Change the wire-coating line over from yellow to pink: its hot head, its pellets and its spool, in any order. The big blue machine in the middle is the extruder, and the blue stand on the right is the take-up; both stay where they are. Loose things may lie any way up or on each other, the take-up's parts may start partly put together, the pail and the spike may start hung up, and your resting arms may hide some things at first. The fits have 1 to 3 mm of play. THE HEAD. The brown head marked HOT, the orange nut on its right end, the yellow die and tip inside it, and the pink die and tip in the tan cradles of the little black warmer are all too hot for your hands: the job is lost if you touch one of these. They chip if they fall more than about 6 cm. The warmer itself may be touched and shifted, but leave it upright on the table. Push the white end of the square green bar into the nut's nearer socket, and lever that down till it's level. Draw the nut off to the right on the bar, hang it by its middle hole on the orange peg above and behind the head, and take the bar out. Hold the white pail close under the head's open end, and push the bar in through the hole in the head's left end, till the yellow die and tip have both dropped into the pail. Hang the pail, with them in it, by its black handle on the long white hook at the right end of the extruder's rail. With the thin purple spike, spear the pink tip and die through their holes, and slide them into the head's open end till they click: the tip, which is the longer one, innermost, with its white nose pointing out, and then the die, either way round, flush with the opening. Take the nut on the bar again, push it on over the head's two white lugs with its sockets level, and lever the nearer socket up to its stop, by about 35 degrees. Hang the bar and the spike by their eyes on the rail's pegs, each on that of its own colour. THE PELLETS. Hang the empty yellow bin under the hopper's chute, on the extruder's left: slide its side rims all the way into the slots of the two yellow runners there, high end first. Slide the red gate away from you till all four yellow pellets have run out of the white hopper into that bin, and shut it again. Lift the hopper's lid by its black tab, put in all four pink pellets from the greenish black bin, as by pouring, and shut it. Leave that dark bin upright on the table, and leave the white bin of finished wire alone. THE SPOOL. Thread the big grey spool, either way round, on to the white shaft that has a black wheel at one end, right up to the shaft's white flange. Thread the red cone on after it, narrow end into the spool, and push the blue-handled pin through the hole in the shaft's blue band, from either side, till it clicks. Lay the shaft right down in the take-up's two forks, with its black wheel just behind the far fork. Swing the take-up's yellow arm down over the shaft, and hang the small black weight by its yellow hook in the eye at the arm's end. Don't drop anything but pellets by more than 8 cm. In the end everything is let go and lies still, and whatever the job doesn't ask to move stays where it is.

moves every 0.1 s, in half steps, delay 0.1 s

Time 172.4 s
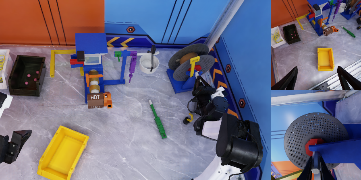C559 R598674373495501600491600498025 L443626293525573564593500464086

R500510500491500502523
R500510500491500502500
R500510500491500502500
R500510500491500502500
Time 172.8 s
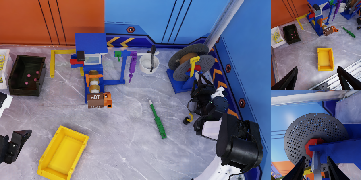C559 R598674373495502600491600497047 L443626293525573564593500464086

R500506500494500502500
hold
R500494500
R500492500
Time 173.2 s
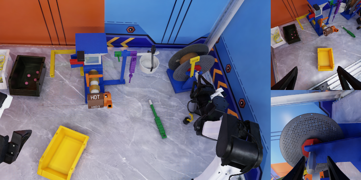C559 R598676373495505600490599494047 L443626293525573564593500464086

R500494500
R500496500
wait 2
R512494474
R525490447498500501500
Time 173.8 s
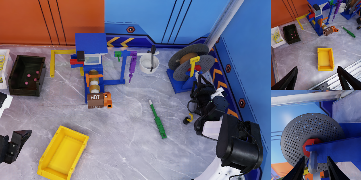C559 R598674372494505600490599495047 L443626293525573564593500464086

R524486429498498494460
R522488425495500488460
R496492443493494474471
R476492460493488464493
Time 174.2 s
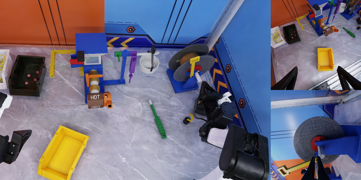C559 R601668363495503600495600497000 L443626293525573564593500464086

R469502474492486457500
R470512481490486455500
R471522485491488453500
R468524491492486451500
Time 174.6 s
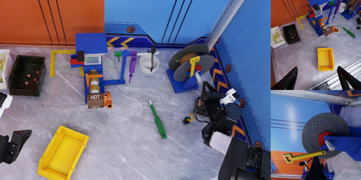C559 R598663360490503599518598499000 L443626293525573564593500464086

R469518495495486451500
R472514498498486452500
R476506500501488449500
R477496501504488449500
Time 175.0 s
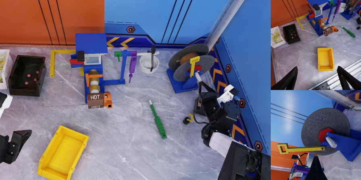C559 R593663360484507598543590501000 L443626293525573564593500464086

R477488501505488448500
R477484504508488448500
R477484504508488448500
R477490504506488449500
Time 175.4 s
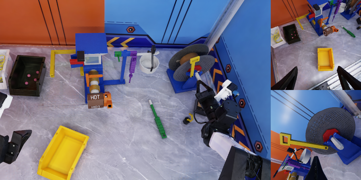C559 R590660360480506598562578507000 L443626293525573564593500464086

R479494503505488448500
R479496503505490448500
R476498503506490449500
R476500503505490451500
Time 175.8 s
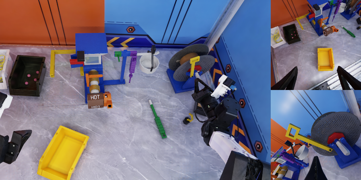C559 R586658360477508597578560514000 L443626293525573564593500464086

R481500503505492451500
R484496503506492449500
R485496505505494448500
R485496505504496449500
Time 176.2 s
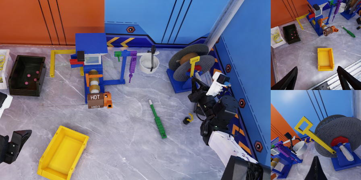C559 R582656360473510596590539521000 L443626293525573564593500464086

R484502503504496449500
R486506502502496451500
R487512503501496452500
R485514505499496453500
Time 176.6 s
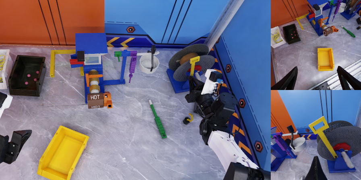C559 R578655360471513595595515527000 L443626293525573564593500464086

R489514512498498467500
R496514517497502481500
R501514520496504490500
R503518524495504497500
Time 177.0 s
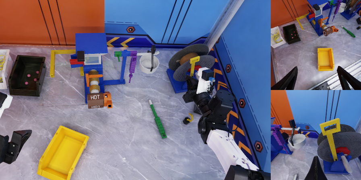C559 R576654360471515595596501529000 L443626293525573564593500464086

R502522527493504498500
R502526527490504501500
R504524523493504501500
R504522517493504501500
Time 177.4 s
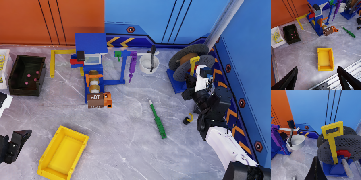C559 R575654363472516595596500529000 L443626293525573564593500464086

R506522513493504501500
R505520512494504502500
R506518510494504502500
R506520510494502502500
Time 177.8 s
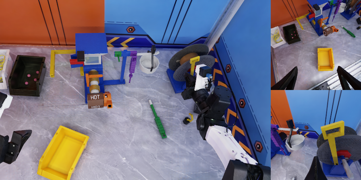C559 R575655364472516595596500528000 L443626293525573564593500464086

R505516509
R504508505
hold
hold
